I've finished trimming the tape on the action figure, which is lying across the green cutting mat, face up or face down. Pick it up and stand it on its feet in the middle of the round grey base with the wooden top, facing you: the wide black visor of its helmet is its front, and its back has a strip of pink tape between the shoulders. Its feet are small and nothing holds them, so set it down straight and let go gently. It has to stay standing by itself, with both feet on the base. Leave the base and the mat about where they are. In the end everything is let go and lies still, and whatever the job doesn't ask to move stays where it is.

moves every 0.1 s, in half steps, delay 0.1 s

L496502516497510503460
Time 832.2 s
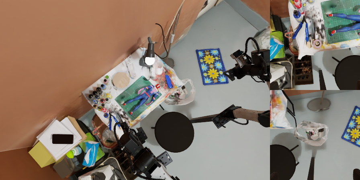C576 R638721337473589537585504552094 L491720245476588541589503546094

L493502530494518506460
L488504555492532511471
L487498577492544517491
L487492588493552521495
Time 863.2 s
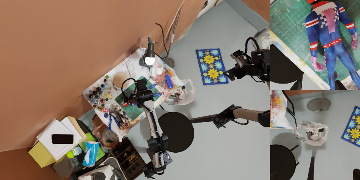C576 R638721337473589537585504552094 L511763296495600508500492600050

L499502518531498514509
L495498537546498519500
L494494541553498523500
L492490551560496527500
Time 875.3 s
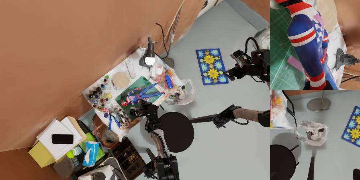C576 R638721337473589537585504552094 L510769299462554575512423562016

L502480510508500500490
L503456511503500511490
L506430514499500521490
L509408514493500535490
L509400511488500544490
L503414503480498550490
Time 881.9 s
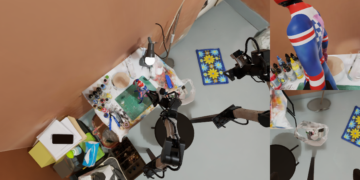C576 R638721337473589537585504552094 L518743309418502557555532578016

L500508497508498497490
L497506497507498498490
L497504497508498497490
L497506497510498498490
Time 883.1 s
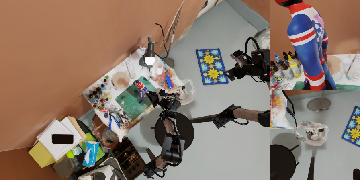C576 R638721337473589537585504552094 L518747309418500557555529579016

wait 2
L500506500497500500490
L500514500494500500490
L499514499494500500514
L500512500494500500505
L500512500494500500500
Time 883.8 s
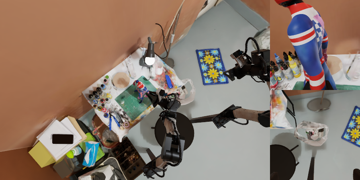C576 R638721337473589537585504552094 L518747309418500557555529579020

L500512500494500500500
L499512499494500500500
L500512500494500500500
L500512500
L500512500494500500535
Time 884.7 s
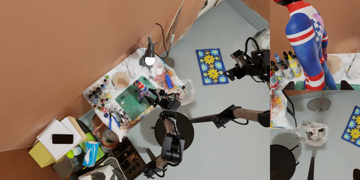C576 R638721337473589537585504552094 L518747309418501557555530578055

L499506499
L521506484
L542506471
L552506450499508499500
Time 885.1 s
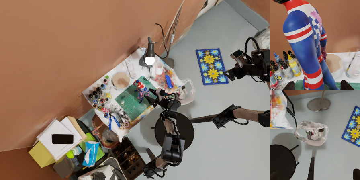C576 R638721337473589537585504552094 L520748309419502558556531577055

L547498434503516497500
L512482431507522493500
L488466444514530488500
L477464461517540486531
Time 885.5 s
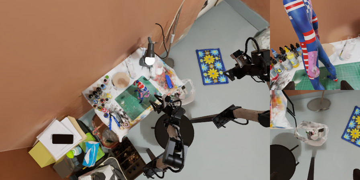C576 R638721337473589537585504552094 L527753300426505567564536568055

L470474471515544487531
L467478476514548486517
L471474481515550487500
L477468483517554486500
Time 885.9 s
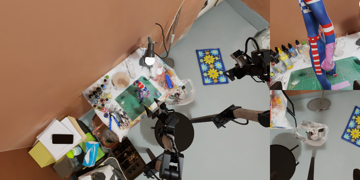C576 R638721337473589537585504552094 L522753293441509580578531554086

L479470485515556487500
L480472489515556487500
L481476490513558490500
L487478493513560490500
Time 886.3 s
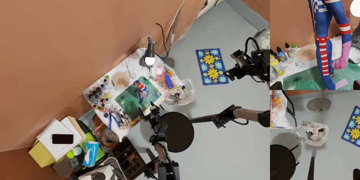C576 R638721337473589537585504552094 L514752290460510591590523537086

L487478493511562491500
L490476496511564491500
L493474499513564493500
L494476506513566493500
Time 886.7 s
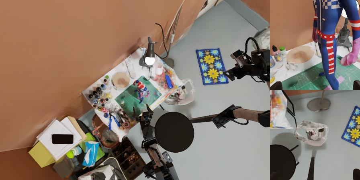C576 R638721337473589537585504552094 L507753288483511598598516515086

L490470516514566494500
L486460520518564498500
L483454520520562500500
L485458521518562501500
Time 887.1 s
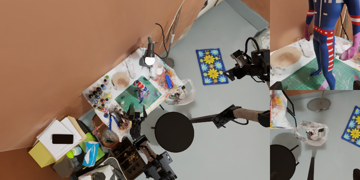C576 R638721337473589537585504552094 L502755290511511599599507488086

L485464519517558500500
L493470510514544503500
L496476507511538503500
L493478507511534503500
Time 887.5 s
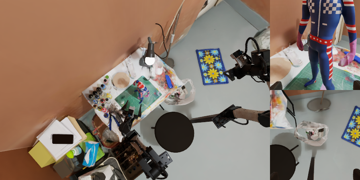C576 R638721337473589537585504552094 L500753294535505593593504465086

L483480512511530503500
L479484507509524503500
L483486506509522503500
L482484507509520503500
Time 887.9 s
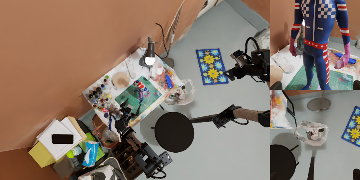C576 R638721337473589537585504552094 L499752297549502587587504451086

L479490510507520501500
L479492507506516503500
L482490502506508503500
L483490497504504504500
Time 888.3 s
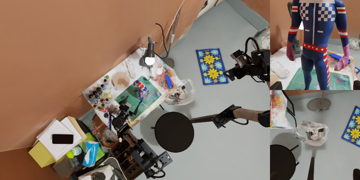C576 R638721337473589537585504552094 L499751299558500582582503442086

L483492497504500504500
L480494497504498504500
L479494499504496504500
L479494499504496504500
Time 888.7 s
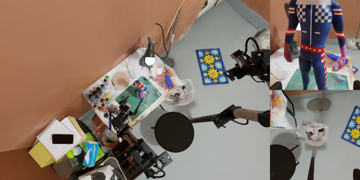C576 R638721337473589537585504552094 L499751298559500580580503441086

L480494500504496504500
L480494500504496504500
L480494500504496504500
L480494500504496504500
L480494500504496504500
L483494500504496504500
L487496502
L494500500
L496502501
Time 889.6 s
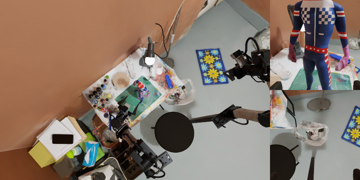C576 R638721337473589537585504552094 L497750298558500581581505442086

hold
L496502501
hold
hold
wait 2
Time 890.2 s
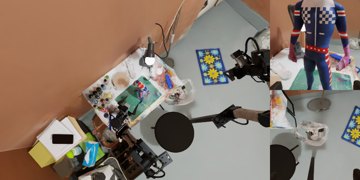C576 R638721337473589537585504552094 L497750298558499581581506442086

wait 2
L514498517
L527496535
L543496556
L553498569499496499500
L546502562497494497500
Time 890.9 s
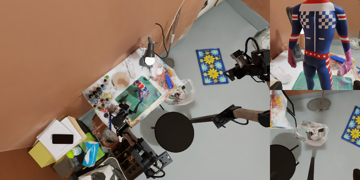C576 R638721337473589537585504552094 L500749302559499580580508441086

L533506555496492496500
L521508548496490496500
L519508544494492497500
L522510541494494497500
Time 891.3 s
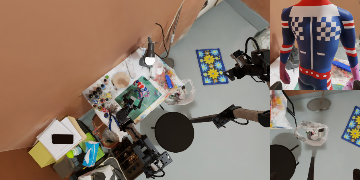C576 R638721337473589537585504552094 L505748309559498581581508441086

L519508535496494499500
L517510531496494499500
L516510527496494499488
L516508527497496500488
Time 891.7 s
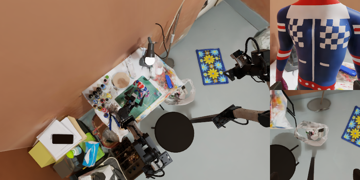C576 R638721337473589537585504552094 L508748313558499581581507442083

L516508527497496500493
L517508525
L514510520
L513508515
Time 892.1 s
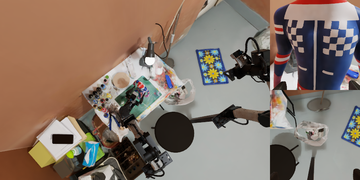C576 R638721337473589537585504552094 L509748316558499582582506442075

L509508511
L509508511
L510508510
L509506511
L510508510
L510508510
L510508510
L510508510
L510508510
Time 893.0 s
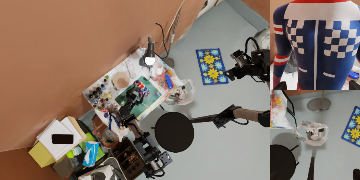C576 R638721337473589537585504552094 L509748316557499582582506443075

L509506508
L506504506
hold
hold
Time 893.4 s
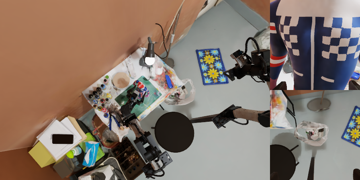C576 R638721337473589537585504552094 L510749317557500582582506443075

hold
hold
L500498500500500500460
L500498500500500500460
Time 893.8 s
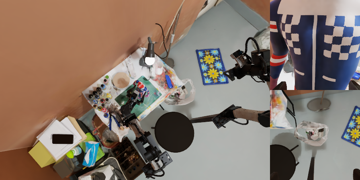C576 R638721337473589537585504552094 L510749317556500583582506444065

L500496500500500500460
L501496499500502500460
L501494499501502501460
L501492499501502501460
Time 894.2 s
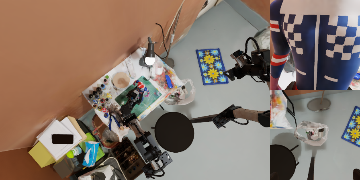C576 R638721337473589537585504552094 L510749318556500583583505444051

L501456499501498501490
L501422499501496501490
L499390499503484500490
L496360496504476501490
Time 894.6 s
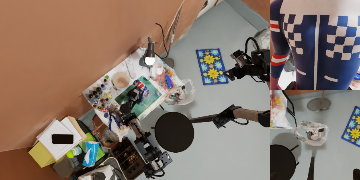C576 R638721337473589537585504552094 L510749318555502583583502445051

L498364493511480505490
L500380492517488508490
L500406492520494508490
L500422492520496508490
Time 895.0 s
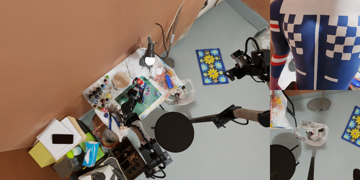C576 R638721337473589537585504552094 L509742319548506588588498453051

L503420491521498510490
L504418490521500510490
L507418490521502510490
L508416489523502511490
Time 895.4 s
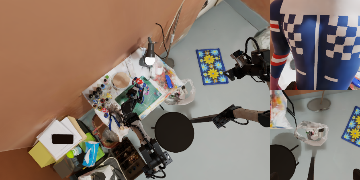C576 R638721337473589537585504552094 L508742319546507589589497454051

L508414489523502511490
L508414489523502511490
L507414490526502511490
L508412489526502511490
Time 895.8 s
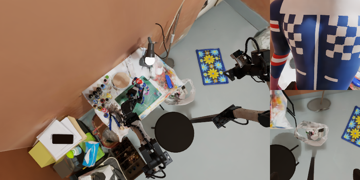C576 R638721337473589537585504552094 L508743319546507589589496454051

L508410489526502511490
L508410489527502512490
L508412489527502512490
L508412489527502512490
L508412489526502511490
L508410489526502511490
L508410489527502512490
L508412489527502512490
L508410489527502512490
L508412489527504512490
L508410489527504512490
L508410489526502511490
L508410489526502511490
L503394491527490512490
L498378493526480514490
L493366493526466514490
L489356492527456512490
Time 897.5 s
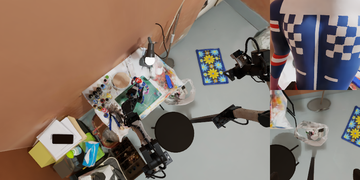C576 R638721337473589537585504552094 L507741321538509592592496462051

L480362492527450512490
L473382493524446510490
L463404492521442507490
L457414492520440505490
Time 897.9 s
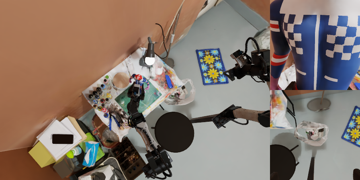C576 R638721337473589537585504552094 L504733323516508598599501484051

L452412492521438507490
L450402491526438508490
L446392492530438509490
L441384495533438509490
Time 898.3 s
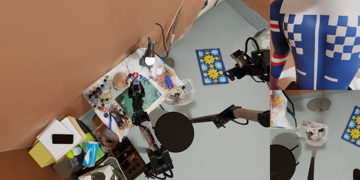C576 R638721337473589537585504552094 L499737325488515598599503511051

L435380501535438509490
L429380510537438511490
L425388519537438511490
L423406522534438508490
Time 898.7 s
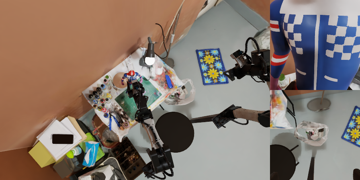C576 R638721337473589537585504552094 L492734327464513592593508535051

L423416525533442507490
L427416524533450507490
L435412518533456507490
L451408508534468505490
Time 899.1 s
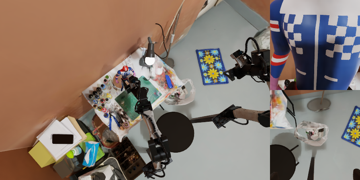C576 R638721337473589537585504552094 L482735333442512580581511557051

L463408506534476505490
L473410507534484505490
L478412512534488505490
L482416510531492505490
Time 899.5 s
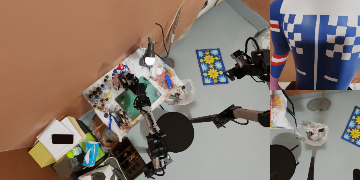C576 R638721337473589537585504552094 L477735336433510573574512566051

L483416509530494504490
L482416507531494505490
L482414507531494505490
L480416506531492505490
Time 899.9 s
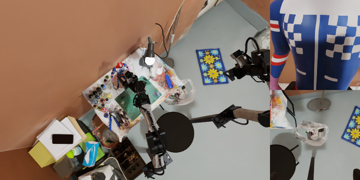C576 R638721337473589537585504552094 L475735338431510572573512568051

L484416502531494505490
L486414497531496505490
L489412495533496504490
L489410495533496504490
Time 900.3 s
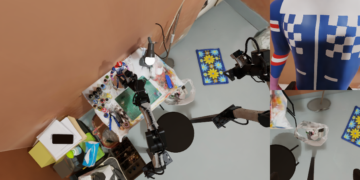C576 R638721337473589537585504552094 L474736339430510571572512569051

L490412496533496504490
L489412495531498505490
L490412496531498505490
L490414493531498505490
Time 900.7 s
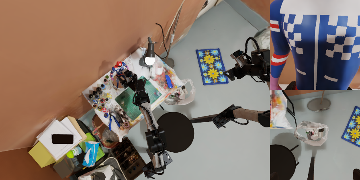C576 R638721337473589537585504552094 L474736339430510571571513569051

L491414494533498504490
L491412494533498504490
L491414494533498504490
L491414494531498505490
L491412494531498505490
L491412494533498504490
L491412494533498504490
L490412496533498504490
L490412496533498504490
L490412496534498505490
L491412494534498505490
L491410494534498505490
L490410496534498505490
L490410496534498505490
L491410494534498505490
L491410494534498505490
L491410494534498505490
L490410496534498505490
L490412496534498505490
L493412496533498504490
L496416496531498505490
L494416494531498505490
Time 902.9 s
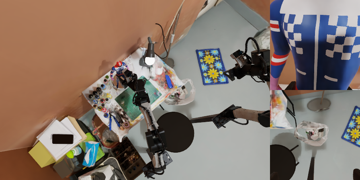C576 R638721337473589537585504552094 L474735339430510571571512569051

L494418494531498505490
L493418496531498505490
L494418494531498505490
L494418494531498505490
L494418494531498505490
L494418494531498505490
L493418496531498505490
L496420496531498505490
L496426496528498505490
L497438494524500504490
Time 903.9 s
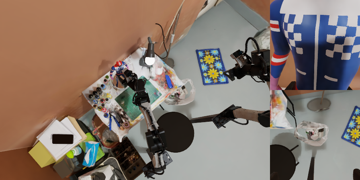C576 R638721337473589537585504552094 L474732340430507571571510570051

L497444494523500502490
L497446494520500503490
L497446494520500503490
L497446494520500503490
L497446494520500503490
L497446494520500503490
L497446494520500503490
L497446494520500503490
L497448494520500503490
L498454493517500503490
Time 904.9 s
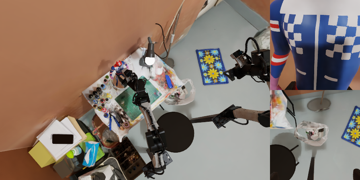C576 R638721337473589537585504552094 L474730340429504571571508570051

L498464493511500503490
L498472493507500501490
L498476493
L498476493
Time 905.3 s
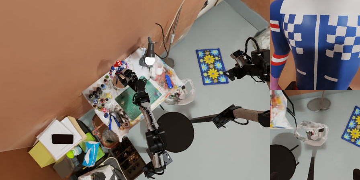C576 R638721337473589537585504552094 L474728340429501571571505570051

L498476493
L497480497
L494484500
L493488502
L493496504
L490508507
L490514507
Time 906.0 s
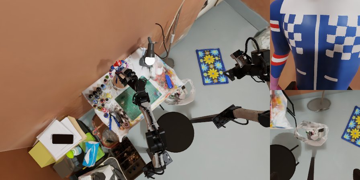C576 R638721337473589537585504552094 L474725340429499571571504571051

L489524509
L487536513
L487542513
L488550516
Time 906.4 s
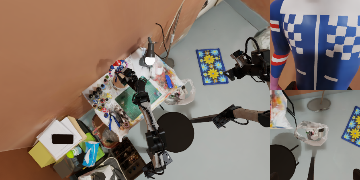C576 R638721337473589537585504552094 L473724340429497571570503571051

L489556517
L490556516494500500490
L490556516494500500490
L490554513
